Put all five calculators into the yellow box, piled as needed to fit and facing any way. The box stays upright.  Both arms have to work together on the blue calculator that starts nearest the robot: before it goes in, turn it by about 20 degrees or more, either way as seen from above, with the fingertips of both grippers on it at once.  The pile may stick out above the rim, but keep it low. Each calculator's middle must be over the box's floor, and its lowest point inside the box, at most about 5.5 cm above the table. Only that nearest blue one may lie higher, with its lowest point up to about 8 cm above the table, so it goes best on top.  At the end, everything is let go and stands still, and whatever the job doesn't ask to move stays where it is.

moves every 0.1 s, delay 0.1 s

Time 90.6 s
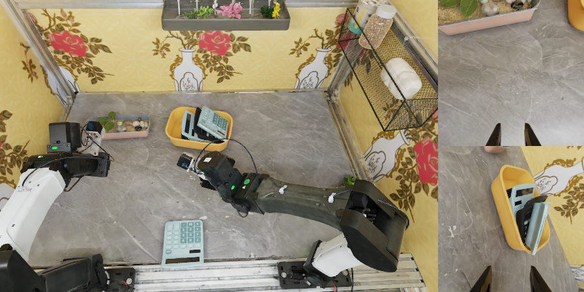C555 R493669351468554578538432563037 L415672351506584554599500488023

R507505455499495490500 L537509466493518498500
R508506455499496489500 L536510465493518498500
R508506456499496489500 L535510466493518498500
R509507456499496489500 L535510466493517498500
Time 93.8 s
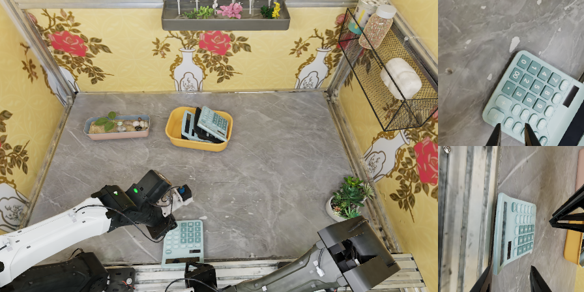C555 R484684278458569559488431571037 L469689311538592510555486418023

R507500505504499494500 L501502493497501499500
R507500505504499494500 L501502493497501499500
R507500505504499494500 L501502493497501499500
R507500505504499494500 L501502493497501499500
R507500505504499494500 L501502493497501499500
R506499504504500496500 L501501494497501499500
R504498503503500497500 L501500496
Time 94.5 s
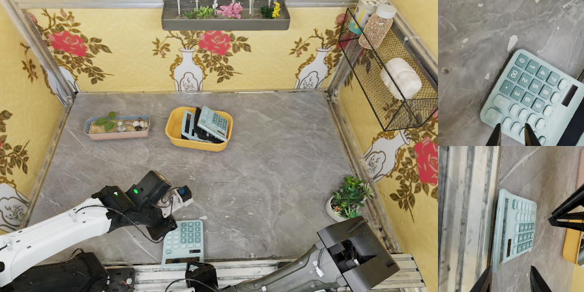C555 R485685279459569560485430570037 L469690310539592508555484418023

R502497503 L501500498
R501497502 L500500498
R500497502
R500496502
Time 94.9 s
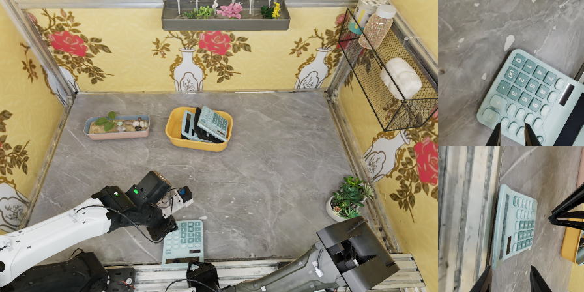C555 R486685279461569560483430570037 L469690309540591507554483418023

R500496502
R500496502
R499496502
R499496502
R500496502
R497507504 L498511499
R496517506 L497521499
R496517506 L498519500
R497520509 L502513503
R496517510 L506506507503500498500
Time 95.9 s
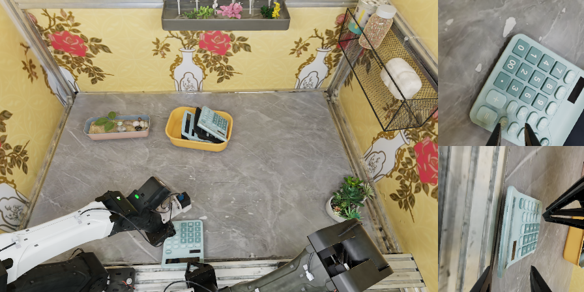C555 R485689279461569561483430569037 L467696307538592505555482418023

R495517509501501501500 L505507506502500498500
R497514507 L503507505
R497512506 L502505504
R498509507 L503504504
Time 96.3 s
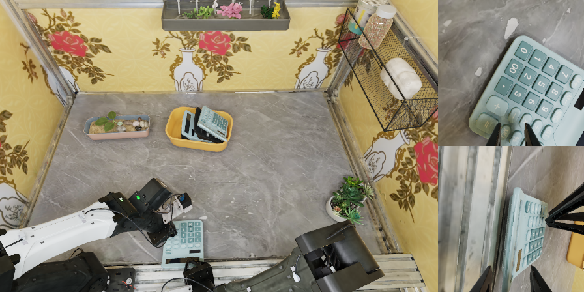C555 R483694281461569561483429569037 L468698308538592505555482418023

R498509508 L502504504
R499509507 L502504503
R499509507 L501503503
R499510507 L502502503
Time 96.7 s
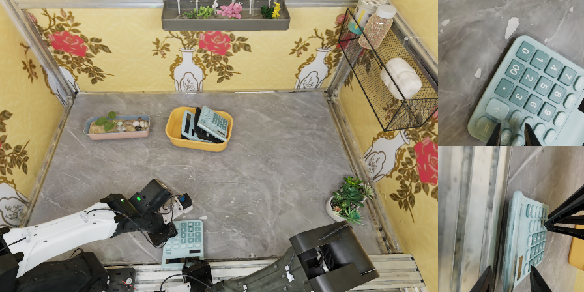C555 R482696283460568561484429569037 L468699308539592506554482418023

R500508506 L501502503
R501507505 L501501503
R502505503 L501501503
R502505502 L501501503
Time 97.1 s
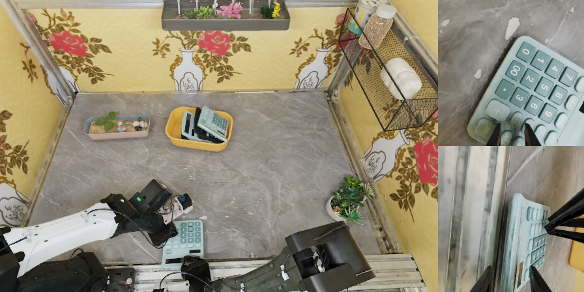C555 R481697284460568562485429568037 L468700308539592506554482418023

R503505502 L501501503
R504505502 L501501502
R504505502 L501500502
R504505502 L501501502
R504505502 L501500503
R504505502 L501500503
R504505502 L501500503
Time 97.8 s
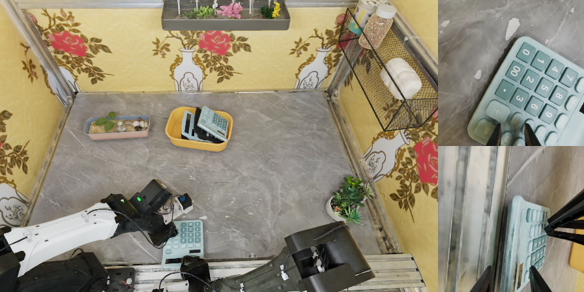C555 R480697284460568562485429568037 L468700308539592506554482418023

R504504502 L501500502
R502502501 L501500502
L501500502
L501500503
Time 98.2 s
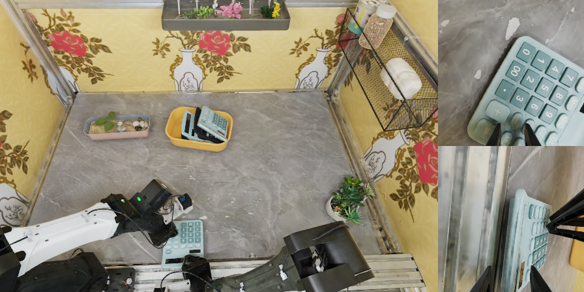C555 R481698285461568562484429568037 L468700308539592506554482418023

L501500503
R500501499502501501463 L501506502
R500501500505501503463 L500512500
R500499500508502504485 L500512500
R502504498507502502491 L498510499
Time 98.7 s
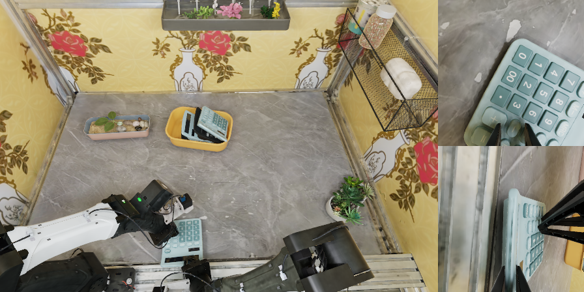C555 R481697286460564566487425565010 L469700309541591507554483418023

R501501498507502503492 L496510497
R501499498507502503492 L494509495498500503500
R501498498505501503493 L493509494498500503500
R501497498505501502493 L492508494497500504500
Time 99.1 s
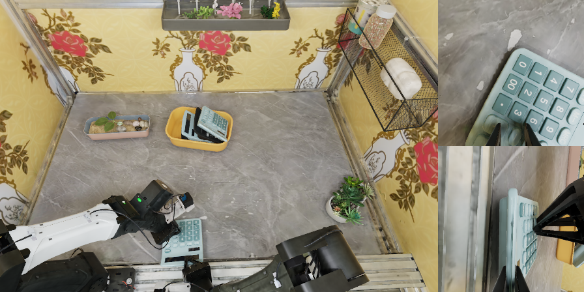C555 R481697286459557571490420559008 L470701310543590509554483417023

R503496500503498502493 L492508495497500504500
R505495502502495501493 L492508496497500504500
R509496506501489501494 L492508498497500504500
R510494508500485500494 L492508499497500504500
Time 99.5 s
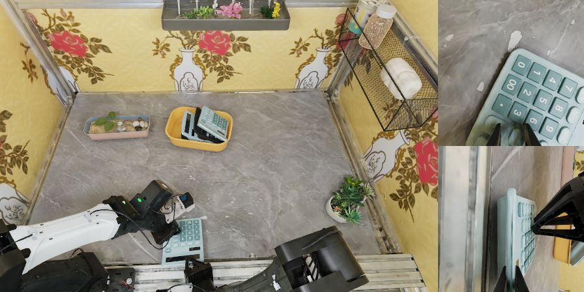C555 R482697287456553573491417556007 L471701310543590510554483417023

R510494512499481500494 L492508501497500504500
R508494514499479500494 L491507503497500505500
R506495515500476500494 L491507503497501505500
R505495515501475500494 L490507503497501505500
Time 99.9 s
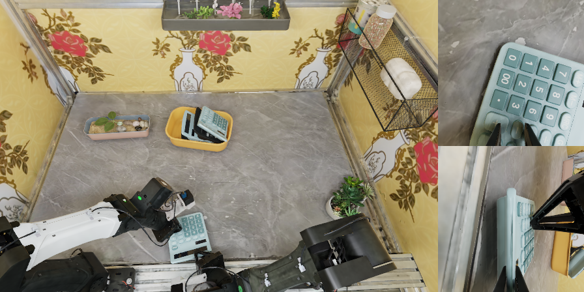C555 R488697292445554564483418554007 L471701313544589510554483418023

R503495515501474499494 L490508502497502505500
R502495514501473499494 L491507502496502505500
R501496512501473500494 L491508501496502505500
R500496509501472500494 L492508499496502505500
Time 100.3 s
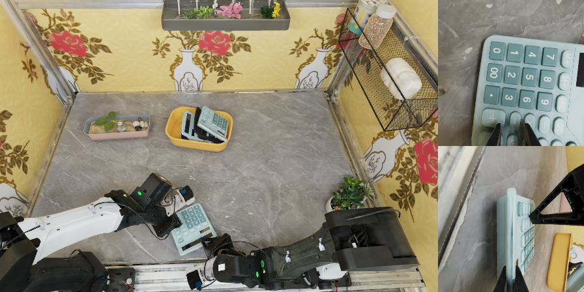C555 R492697301434554552472418550007 L471700316544589511555484418023

R497496504501475500494 L492508497496502505500
R496496501500477500494 L492508496496502505500
R494496495500482500494 L492508495495502505500
R493496491500486501494 L492508493495502505500
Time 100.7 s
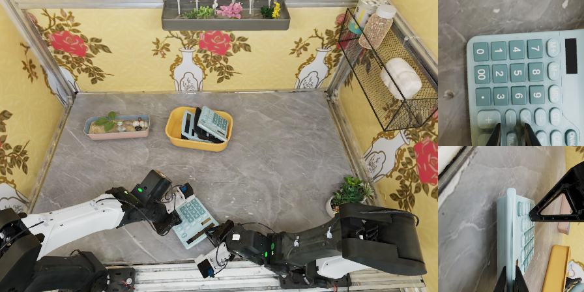C555 R494697307427555541464418545007 L470700318544589512555484418023

R493495488500490501494 L492493492495502505500
R493495487499491502494 L493478493495502504500
R494494488498492502494 L494469494496502504500
R493492491498494502494 L491458501499499501500
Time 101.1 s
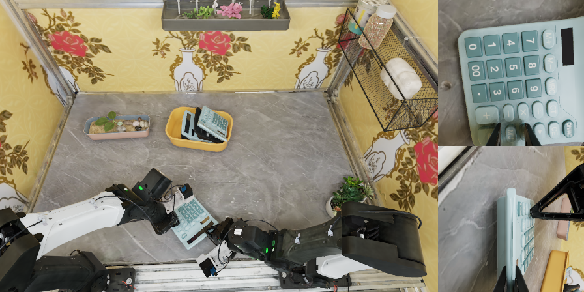C555 R493696307426555538461418542007 L469699316540591507555482418023

R492490493499495502494 L483456503500495501500
R492490495499496502494 L481466502499495502500
R489484498499496502494 L474472503498492502500
R486478500499496502494 L468476506498489502500
